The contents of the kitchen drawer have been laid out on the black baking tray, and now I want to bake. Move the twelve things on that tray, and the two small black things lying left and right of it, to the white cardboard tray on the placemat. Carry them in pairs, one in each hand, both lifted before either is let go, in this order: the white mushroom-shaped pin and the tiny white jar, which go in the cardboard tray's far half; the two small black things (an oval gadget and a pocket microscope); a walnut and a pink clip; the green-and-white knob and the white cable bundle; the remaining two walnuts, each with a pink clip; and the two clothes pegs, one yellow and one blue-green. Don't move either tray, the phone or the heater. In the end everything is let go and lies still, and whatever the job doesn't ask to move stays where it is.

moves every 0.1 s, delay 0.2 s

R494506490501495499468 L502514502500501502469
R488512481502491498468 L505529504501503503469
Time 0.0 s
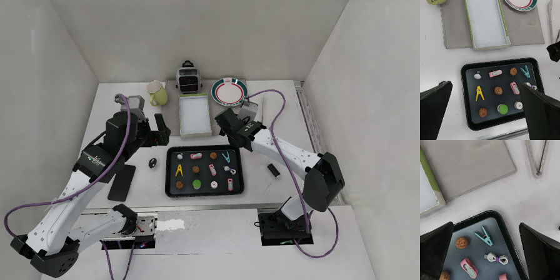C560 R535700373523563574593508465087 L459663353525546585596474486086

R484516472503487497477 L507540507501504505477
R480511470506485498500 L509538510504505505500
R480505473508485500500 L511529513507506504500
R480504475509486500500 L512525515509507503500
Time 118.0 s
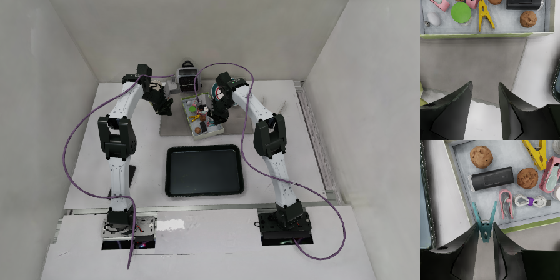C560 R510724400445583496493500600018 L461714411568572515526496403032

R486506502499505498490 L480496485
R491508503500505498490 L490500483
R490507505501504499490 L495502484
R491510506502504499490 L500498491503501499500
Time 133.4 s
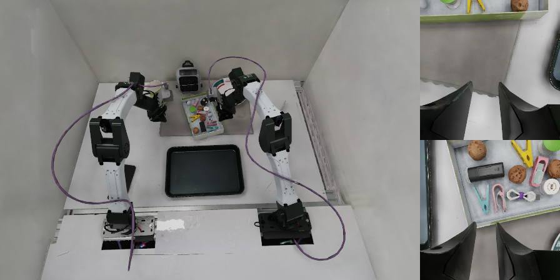C560 R516719405431572494493502600025 L455718404569571516524498403032

R507530503499497502500
R503539499497498501500
R500543498497498500500
R499541499
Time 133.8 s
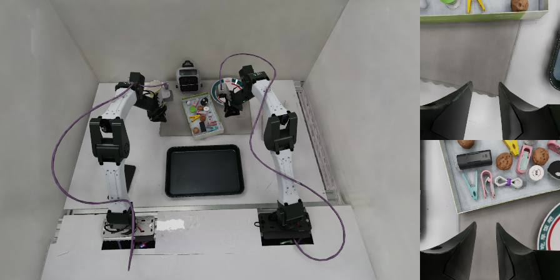C560 R522719409427568496493498600025 L455718404569571516524498403032

R499535502
R499530502
R499527502
R499527501
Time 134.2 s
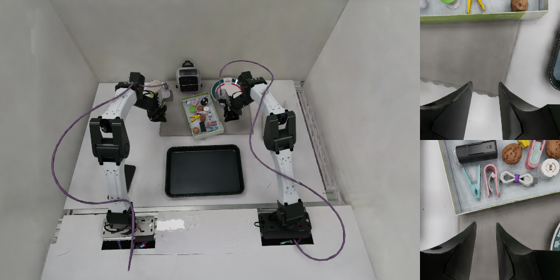C560 R522726408427568494492500600025 L455718404569571516524498403032

R499527500
R499528499
R500527499
R500524499
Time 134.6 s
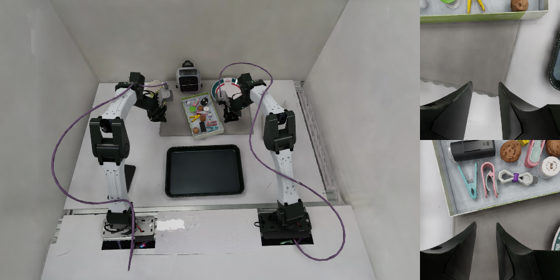C560 R522729408427568495492499600025 L455718404569571516524498403032

R500521498
R500519497
R500518497
R500518497
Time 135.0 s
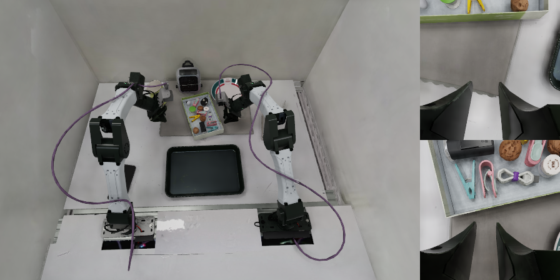C560 R522731409427568495492498600025 L455718404569571516524498403032

R500516497
R500512498
R500504499
hold
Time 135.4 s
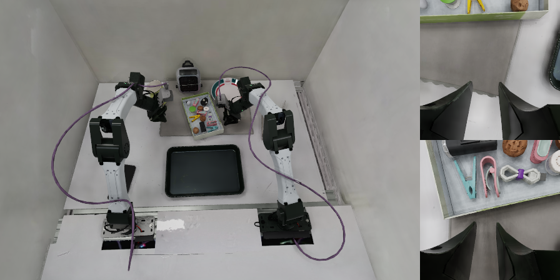C560 R522735408427568493491500600025 L455718404569571516524498403032

R500497501
R500497500
R500497500
R500497500
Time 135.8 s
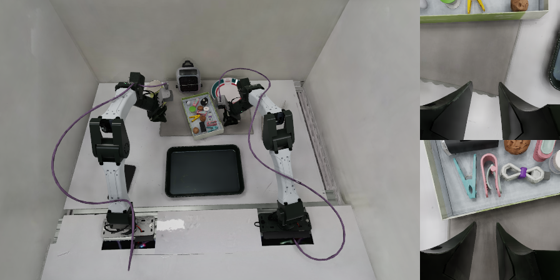C560 R522736408427568493491500600025 L455718404569571516524498403032

R500497500
R500498500
R500497500
R500498500
R500498500
R500498500
R500498500
R500498500
R500498500
R500498500
R500498500
R500498500
R499498500500500500519
R499498500500500500519
R496498500500500500514
R493498499
R490498498
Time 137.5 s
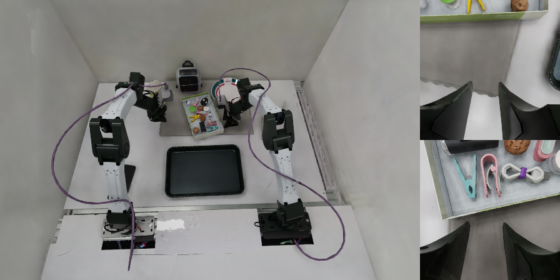C560 R522736408427568493491500600043 L455718404569571516524498403032

R488498497
R484498495
R482495495
R481493496
R482491497
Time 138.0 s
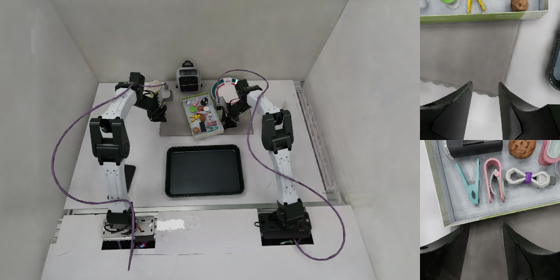C560 R520738406427568492491502600044 L455718404569571516524498403032

R481491497
R480492497
R484492500
R486493501503501500500
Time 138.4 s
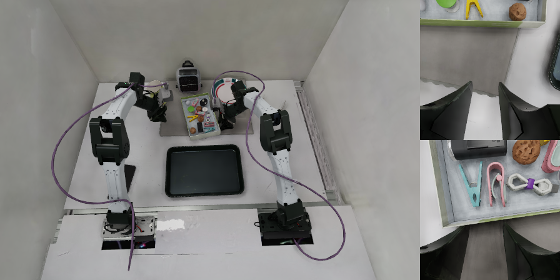C560 R515737404427568491490503600044 L455718404569571516524498403032

R488493502503502499500
R489493501503502499500
R487493501503501499500
R486493501503501499500
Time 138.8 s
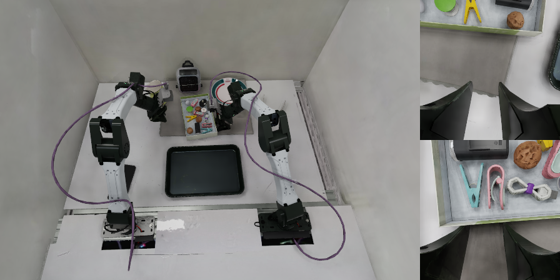C560 R512737403427567491491503600044 L455718404569571516524498403032

R489493502503501499500
R491493503504501499500
R493494504504501499500
R495494504504501499500
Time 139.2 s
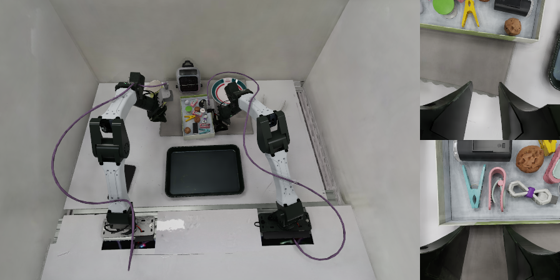C560 R509737402426567491490504599044 L455718404569571516524498403032

R496494504504501498500
R496494504503501498500
R496493504503501498500
R496493504503501498500
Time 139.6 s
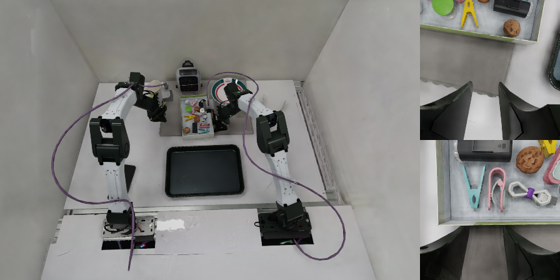C560 R508737402426567491491503600044 L455718404569571516524498403032

R497493504504501499500
R498493505504501499500
R499494505503501500500
R501498503
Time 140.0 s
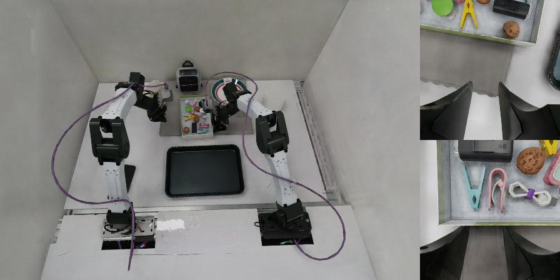C560 R508737402427568492491502600044 L455718404569571516524498403032

R501503501
R502504500
R502504499
R502504499
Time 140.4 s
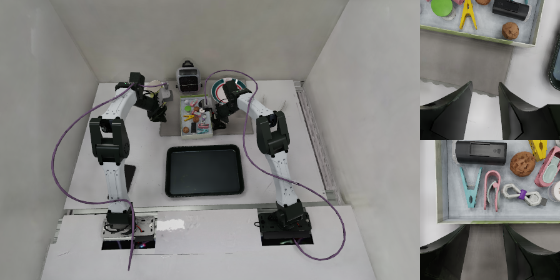C560 R507735403427568494492500600044 L455718404569571516524498403032

R502504499
R502504499
R502504499
R502504499
R502504499
R501503499
R500503499
R500503499
R500503499
R500503499
R500502499
R500502499
R499502500
R498502501
R496502502
R495502504
R495502505
R495501505
R498500503
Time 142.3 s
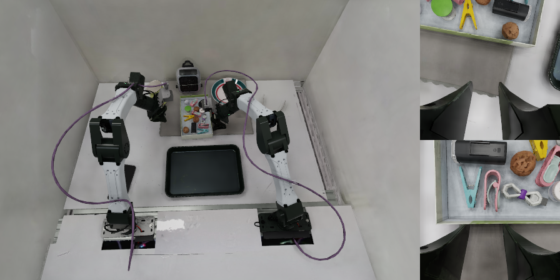C560 R507735404427568494492500600044 L455718404569571516524498403032

R500500502
R507497502
R514494502
R519483501
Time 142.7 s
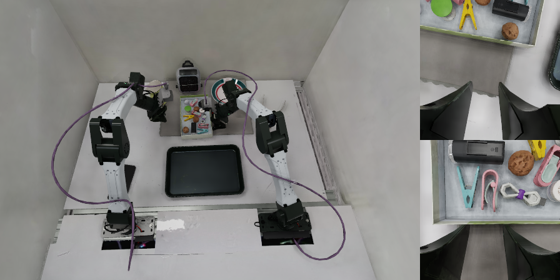C560 R507735404427568494492500600044 L455718404569571516524498403032

R523472500
R523458500
R518445500502499502500
R511438499504498503500
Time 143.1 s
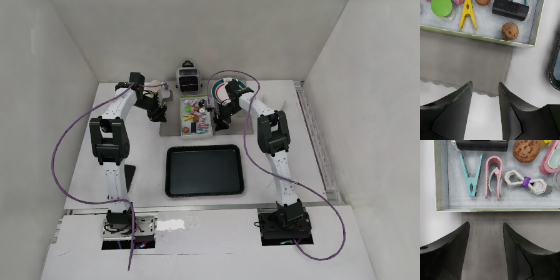C560 R512736403428569492493504600044 L455718404569571516524498403032

R507437497505498503500
R504450496504498503500
R502464496503498503500
R501475498502499503500
